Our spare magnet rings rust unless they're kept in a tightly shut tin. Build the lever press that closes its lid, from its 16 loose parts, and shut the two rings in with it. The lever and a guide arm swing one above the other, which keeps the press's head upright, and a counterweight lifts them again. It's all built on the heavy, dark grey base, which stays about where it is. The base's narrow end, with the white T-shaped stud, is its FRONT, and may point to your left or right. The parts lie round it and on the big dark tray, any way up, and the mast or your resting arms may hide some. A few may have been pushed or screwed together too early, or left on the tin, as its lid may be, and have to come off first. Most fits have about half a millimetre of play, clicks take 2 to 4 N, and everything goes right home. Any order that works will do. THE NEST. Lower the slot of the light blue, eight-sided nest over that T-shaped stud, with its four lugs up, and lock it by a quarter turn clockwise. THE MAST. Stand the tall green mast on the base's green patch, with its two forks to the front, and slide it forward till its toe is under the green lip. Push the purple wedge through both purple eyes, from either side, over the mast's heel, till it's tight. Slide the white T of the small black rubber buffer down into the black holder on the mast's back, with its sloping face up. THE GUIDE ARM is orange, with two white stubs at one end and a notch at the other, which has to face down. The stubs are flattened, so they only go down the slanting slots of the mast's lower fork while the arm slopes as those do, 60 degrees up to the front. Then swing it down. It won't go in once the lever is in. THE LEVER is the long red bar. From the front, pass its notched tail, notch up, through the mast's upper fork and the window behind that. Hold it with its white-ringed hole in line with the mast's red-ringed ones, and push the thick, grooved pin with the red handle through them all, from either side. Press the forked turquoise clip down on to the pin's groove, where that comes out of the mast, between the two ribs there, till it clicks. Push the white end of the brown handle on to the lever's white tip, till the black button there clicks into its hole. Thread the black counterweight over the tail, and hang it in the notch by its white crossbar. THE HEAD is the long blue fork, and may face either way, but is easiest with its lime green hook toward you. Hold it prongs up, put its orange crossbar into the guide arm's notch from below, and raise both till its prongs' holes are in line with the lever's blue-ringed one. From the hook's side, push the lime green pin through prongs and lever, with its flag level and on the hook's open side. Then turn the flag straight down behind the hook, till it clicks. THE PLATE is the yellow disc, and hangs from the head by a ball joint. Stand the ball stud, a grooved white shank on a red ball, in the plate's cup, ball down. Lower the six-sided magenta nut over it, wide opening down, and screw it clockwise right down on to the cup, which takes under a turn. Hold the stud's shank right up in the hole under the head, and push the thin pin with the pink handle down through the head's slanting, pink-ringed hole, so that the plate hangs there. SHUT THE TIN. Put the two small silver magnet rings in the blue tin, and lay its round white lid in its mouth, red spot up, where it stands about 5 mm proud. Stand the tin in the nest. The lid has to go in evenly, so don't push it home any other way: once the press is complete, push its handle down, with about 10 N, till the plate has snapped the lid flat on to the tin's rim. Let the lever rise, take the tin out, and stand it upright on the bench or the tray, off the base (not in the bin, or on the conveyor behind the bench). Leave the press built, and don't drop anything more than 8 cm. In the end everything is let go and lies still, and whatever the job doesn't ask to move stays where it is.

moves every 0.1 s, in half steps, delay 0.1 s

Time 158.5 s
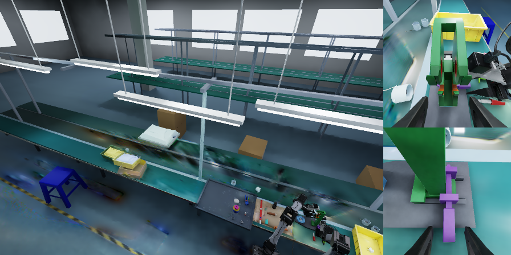C532 R796929471532570564591496459045 L788897491582546464460500408058

R487492473495500504500
R484496468492500504500
R481500461491500506500
R472502460488498506500
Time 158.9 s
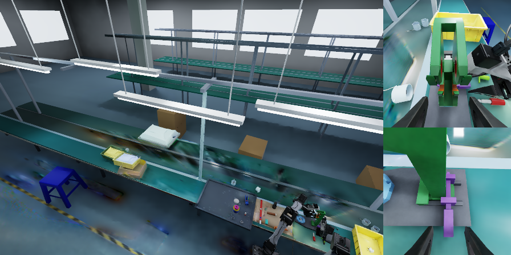C532 R796924470533568565591495459045 L788897491582546464460500408058

R467504461485498507500
R457498464482492507500
R448496466480488507500
R433488476475476504500 L484492511
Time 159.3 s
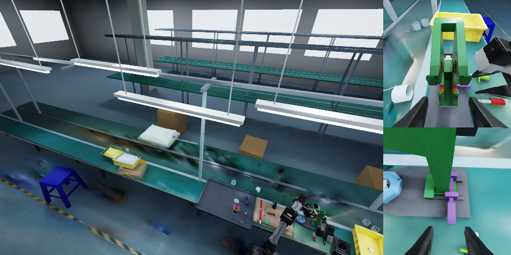C532 R792921467531570565592495461045 L788897491582546464460500408058

R427476488474468498500 L466484522499498502500
R432472497475464497500 L449472542502494501500
R441476499475464494500 L441456553504490498500
R453488493476470495500 L448446546506490495500
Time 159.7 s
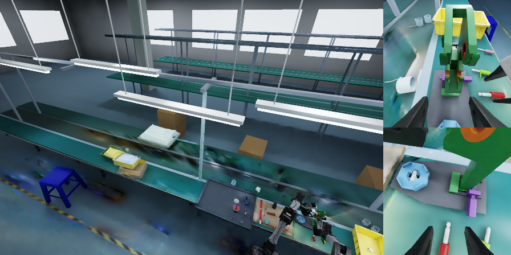C532 R781915468521574563597492477045 L783898496582548467463498407058

R457496491476472495500 L451442546508488493500
R459496492478472496500 L456446547506486495500
R460492498479470495500 L454454556507484498500
R471494496484478495500 L465466544504486498500
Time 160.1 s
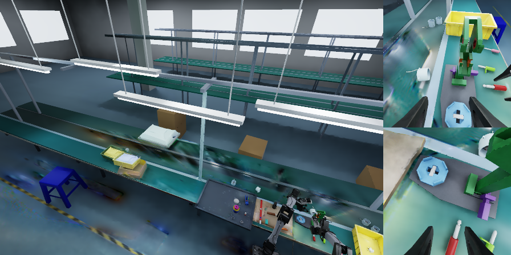C532 R774913470514579560599488493045 L775892506585547475471502404058

R471500496482476497500 L464466548506484499500
R466504495481476496500 L462460551507482498500
R460502500479470495500 L458452561508478496500
R470504497482478497500 L466454549508482496500
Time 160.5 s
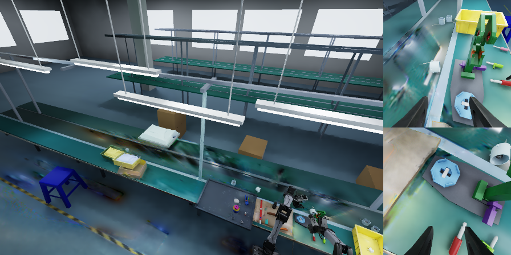C532 R769911471508581558599486506045 L768890515586548484479504402058

R472506497481476496500 L463454550505480496500
R468508496478474496500 L461456553505480496500
R463506500479470495500 L458454556505478496500
R454504501478464493500 L453450560506478495500
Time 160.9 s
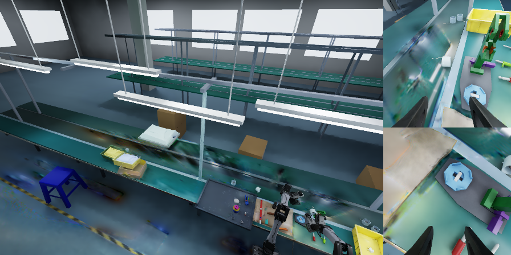C532 R764910473503584554597484519045 L761887523587548493489506401058

R448506499475458494500 L454446558509478494500
R442510502473454493500 L462444549509480494500
R441512499472452491500 L469446539509484494500
R439516495472452491500 L477448531508486493500
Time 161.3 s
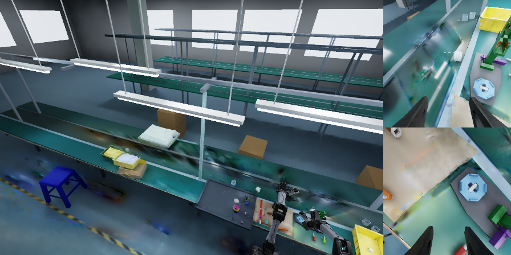C532 R755909477496588548590482539045 L753885532587549503500507400058

R439516492472452491500 L481452526508490493500
R438518489470452493500 L490456517508492493500
R438520486470450493500 L496460512508494493500
R437522484470450493500 L502460507508496493500
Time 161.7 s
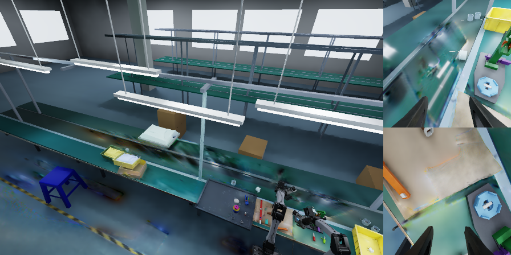C532 R745910480490592539577482561045 L749883535587549507504508400058

R435522480470450493500 L505462506508498493500
R433524476470450493500 L505464506506498495500
R435524474470450493500 L505466506506498495500
R438526469472452494500 L505466506506498495500
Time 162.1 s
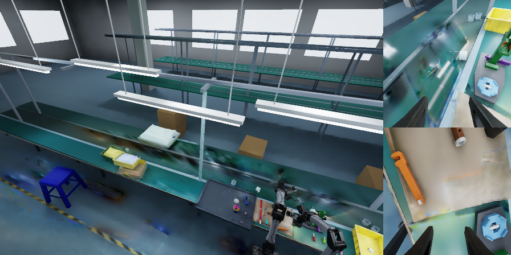C532 R734911482486595529559484579045 L749882535587549508504508400058

R443528466471454496500 L505466506508498493500
R449530465472458497500 L505472506506500495500
R456528465475464497500 L505480504505500496500
R466526465477470498500 L503492502
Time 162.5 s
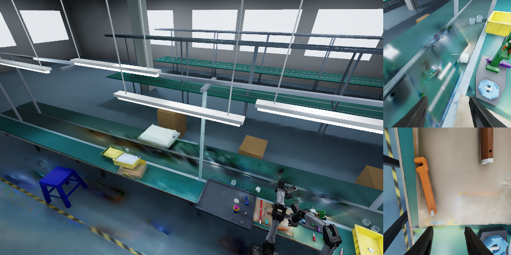C532 R725914482485597520539488591045 L750878536588546510506510401058

R472526467478476499500
R480526470480482500500 L501506498
R481526471482486501500 L501506498
R484524471482488501500 L501506498
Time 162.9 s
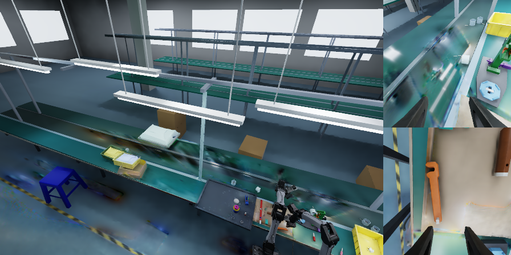C532 R721916481485598515530490595045 L750877536588546510506511401058

R486524472482490501500 L501506498
R489526472482490501500 L501506498
R489528472483492503500 L501506498
R492522474484492501500 L501506498
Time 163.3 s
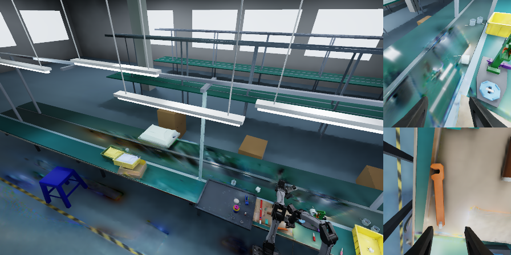C532 R719918480486598513526491596045 L750877536588546510506511401058

R493520475486494502500 L501506498
R496520475483496503500 L501506498
R498520476483496503500 L500506500
R496520475484496501500 L500506500
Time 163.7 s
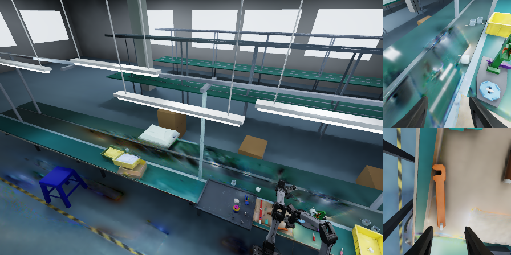C532 R719918480486598512525492596045 L750877536588546510506511401058

R497518478486496502500 L500506500
R497512478488496503500 L500506500
R497508480489498502500 L500504500
R500506483492498501500 L500506500
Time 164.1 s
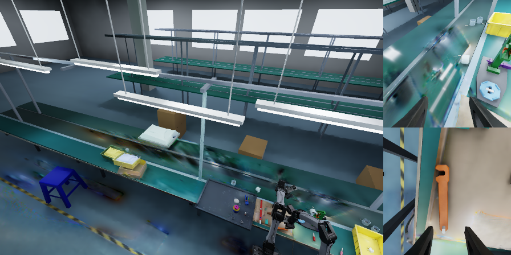C532 R718920479485598509524495597045 L750877536588546510506511401058

R501504488493500500500 L500504500
R502502494 L500504500
L500504500
L500504500
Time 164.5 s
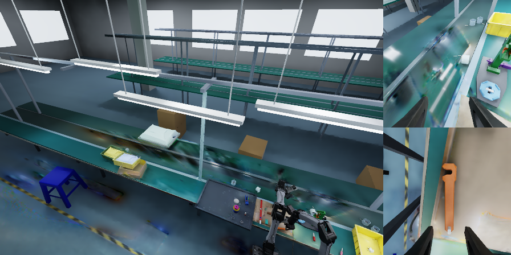C532 R718921477484599505523499597045 L750877536588546510506511401058

R500498503 L500504500
R500498503 L501504498
R500498503 L500504500
R502496504 L500504500
R500498503 L500504500
R500498503 L501504498
R500498503
R499504504
R496510505
R496514505
R496518505502502501500
R495522506
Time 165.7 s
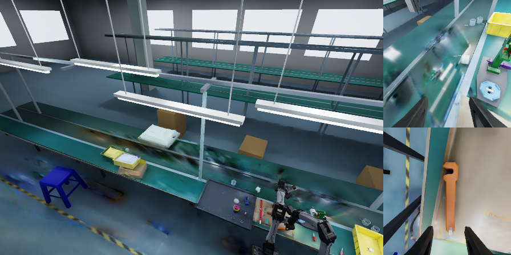C532 R718922476485599504523500597045 L750877536588546510506511401058

R494524508
R495528506
R494530505
R495532504
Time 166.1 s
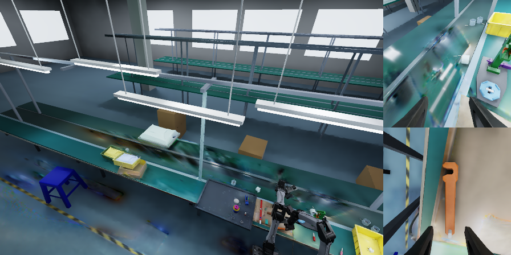C532 R718923477485599504523500597045 L750877536588546510506511401058

R494534501
R494534501
R494534501
R493534500
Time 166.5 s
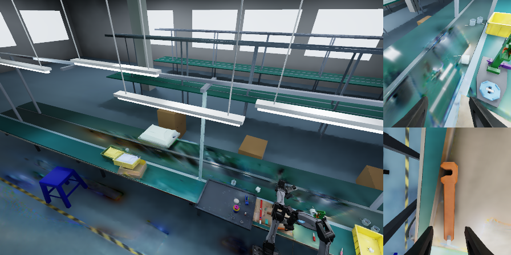C532 R718926477485599504523500597045 L750877536588546510506511401058

R494534498
R494528498
R494522498
R494518498
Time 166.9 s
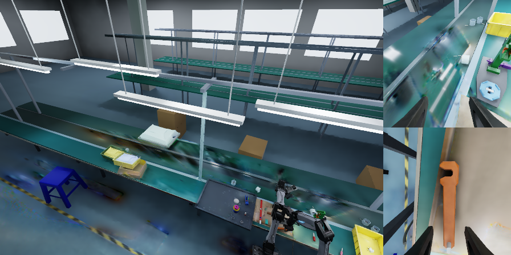C532 R718928477485599504523500597045 L750877536588546510506511401058

R494518498
R497514498
R499508502
R499502502
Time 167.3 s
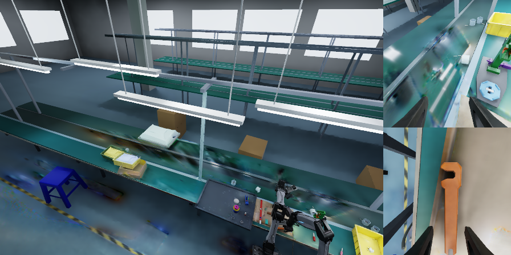C532 R717930477484599504523499597045 L750877536588546510506511401058

hold
hold
hold
hold
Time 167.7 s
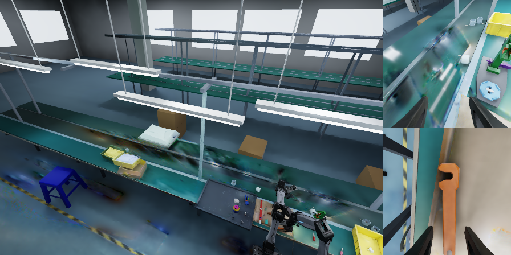C532 R717930477484599505524499597045 L750877536588546510506511401058

R500500497499500502460
R500500497499500502460
R501500498499500502476
R500500500500500500485
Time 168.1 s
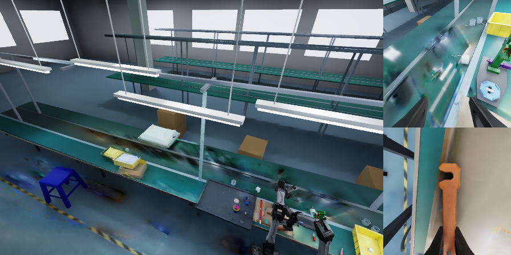C532 R717930477484599505524499597015 L750878536588546510506511401058

R502500501500500500485
R502500501500500500485
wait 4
R502494497
R502488494497500500490
R501482496
R500474497
R498460506503502502490
R498446516508502503490
R495432541520508510490
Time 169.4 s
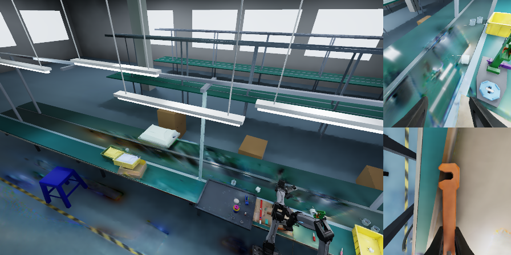C532 R717930476483599504524500597015 L750878536588546510506511401058

R492418561531512515490
R495416578541520522490
R494418595550524527490
R497428602555526530490
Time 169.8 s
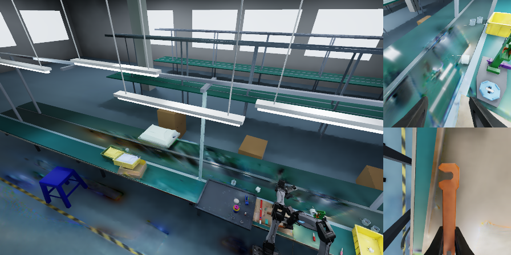C532 R717925481479597512529494595015 L750878536588546510506511401058

R500440597555526530490
R505448594555526530490
R507444595556526532490
R510436594559524531490
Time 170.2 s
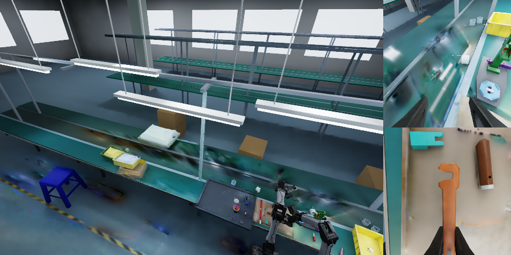C532 R718924491471590532543482589015 L750878536588546510506511401058

R513428594559524531490
R516426589560522530490
R520424584560522530490
R523424574559522528490
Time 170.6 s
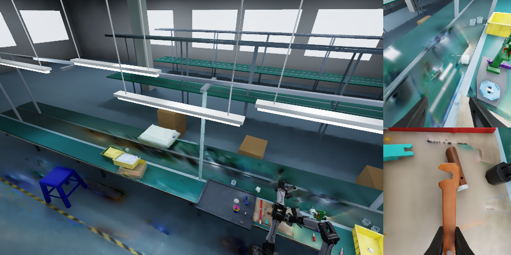C532 R722924498466579550555474579015 L750878536588546510506511401058

R525422568559520528490
R525420561554520528490
R526420556553518526490
R526422549549516524490 L474498491494500501500
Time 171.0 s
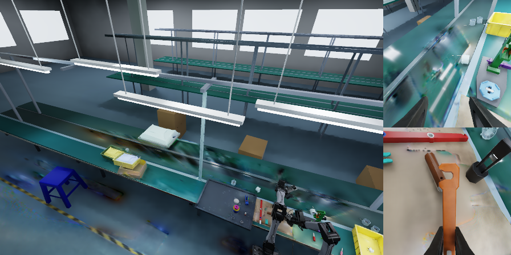C532 R726924502464567565566469568015 L750878536588546510506511401058

R524428542547514520490 L450496483488502499500
R521436535540512517490 L430504471477500501466
R517440530537510515490 L416498463471498499466
R516446529532508511490 L430478461478498496482
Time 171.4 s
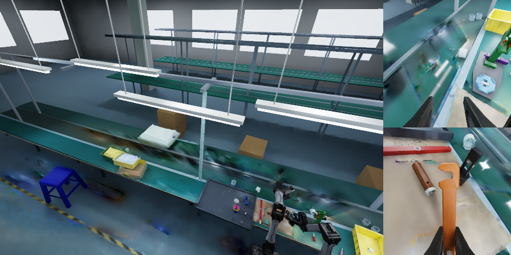C532 R729921504464555575573467560015 L743886535586550507508500400034

R515454523527508510490 L441472452478498493500
R516458522526506509490 L446476445474498491500
R513462520524506508490 L457478451476500492500
R514462518524506508490 L453486453472496491500
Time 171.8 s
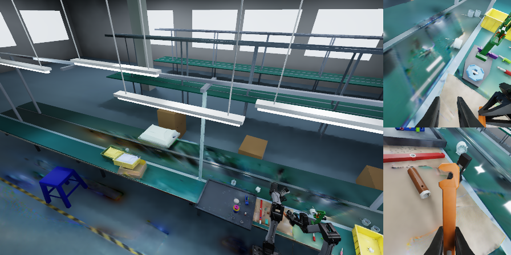C532 R731919504464549579576467556015 L733891530585552502512486402025

R513462517524506508490 L450492450468494493500
R513462520522506507490 L458486452473496493500
R513460520521506505490 L457482451472494491500
R514458518521506505490 L456482445468492489500
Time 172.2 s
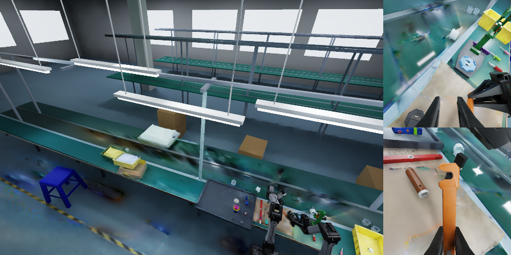C532 R732920504464546581578467553015 L726898525585553497516470406025

R513462517521504505490 L466474452476494489500
R512464514518506506490 L471472459476494489500
R512466514518506506490 L475474459476494489500
R510466513518504506490 L481470461481496489500
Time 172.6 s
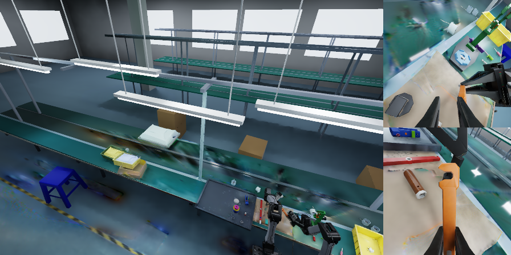C532 R733919504464543582579468552015 L721903519585552494520458411025

R511466516518504503490 L487470463483494490500
R508466516516504502490 L495468466486494489500
R507464515516504502490 L499462474490496490500
R507466515516504502490 L509460482494498488500
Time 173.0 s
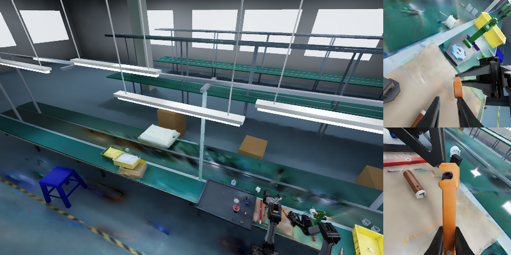C532 R734919504464542583580468551015 L718906514585552490523448418025

R508466516516504502490 L515458486497500488500
R507468515514502501490 L515460486498500489500
R503474512512502501490 L517460487501500488500
R503482510507502500490 L521460488501500488500
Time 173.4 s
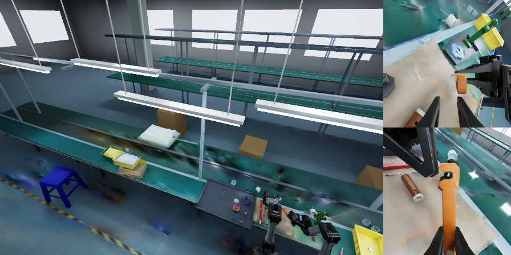C532 R734917505464539585581467549015 L718908513585551490525444421025

R502488507 L521458488503502490500
R502494504 L523454489504502488500
R500496503 L523456489503502490500
R502496501 L521458488503502490500
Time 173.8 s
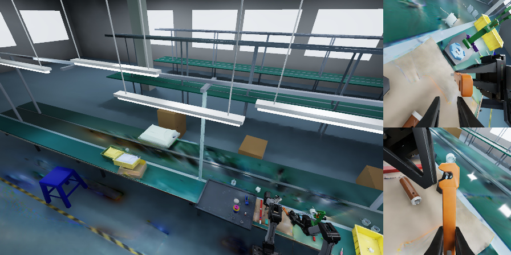C532 R734915506464537586581466548015 L720909512585551489525442423025

R502496501 L517454490506502489500
R502496501 L512454491506502489500
R502496501 L509452494507502490500
R502496501 L509452494507502490500
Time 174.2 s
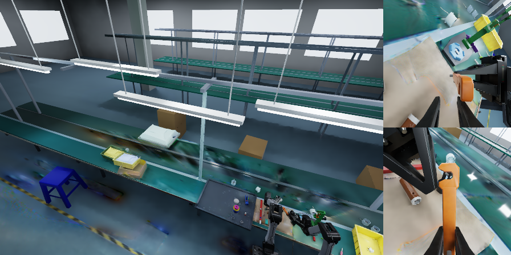C532 R734915506464537586581466548015 L721909511585551489525441424025

R502496501 L509452494507502490500
R502496501 L509458494507502490500
L506474495503502492500
L505492496
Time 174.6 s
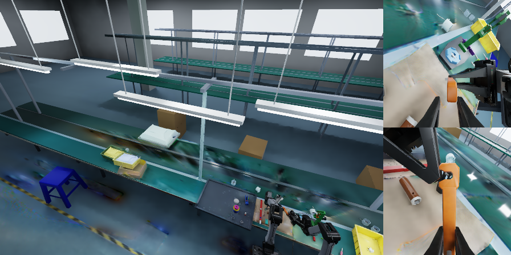C532 R734915506464537586581466548015 L722903511587548491523443421025

L501504498
L500506500
L500506500
L500508500
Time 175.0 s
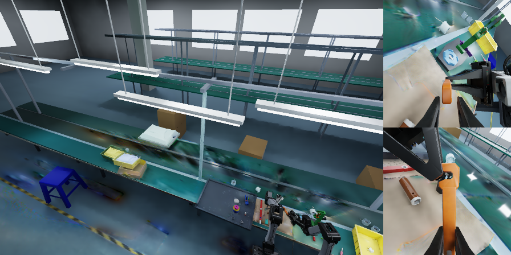C532 R734915506465536586581466548015 L722902511588547490522442421025

L500506500
L499506502
L499506502
L499506502
L499506502
L499506502
L503506502502500501500
L509508502
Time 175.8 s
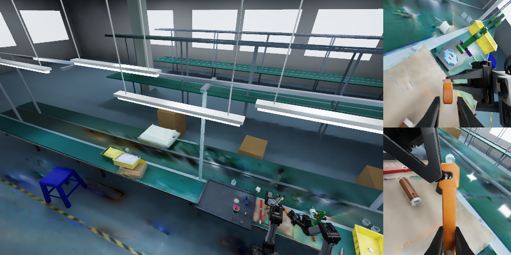C532 R734915506465536586581466548015 L722902511588547490522442421025

L512510501
L512512501
L512514501
L510516503
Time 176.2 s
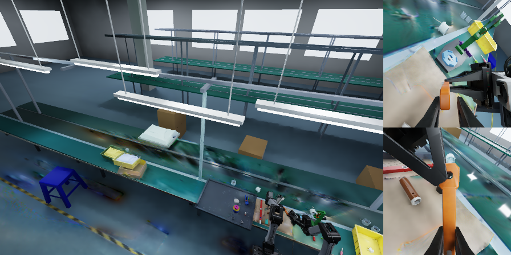C532 R734915506464537586581466548015 L724902510588546490521443420025

L510518503
L510518503
L509520504
L510522503
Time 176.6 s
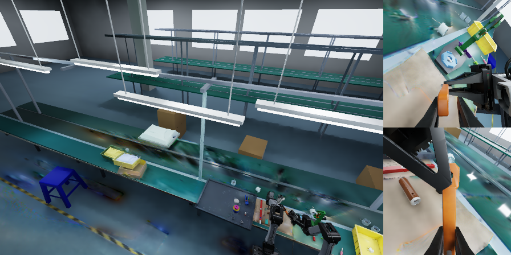C532 R735915506465537586581466547015 L726902510589545490520443420025

L512522501
L512524501
L512524501
L512524501
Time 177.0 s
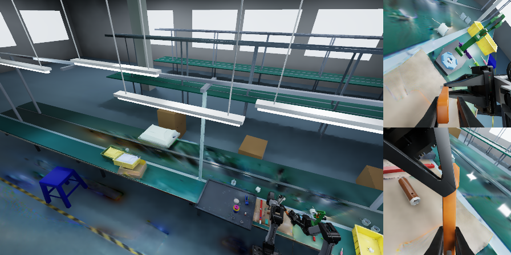C532 R735915506465537586581466547015 L727903510589545490520443420025

L512524501501500506500
L512522501501498506500
L512524501500498507500
L513524500498498506500
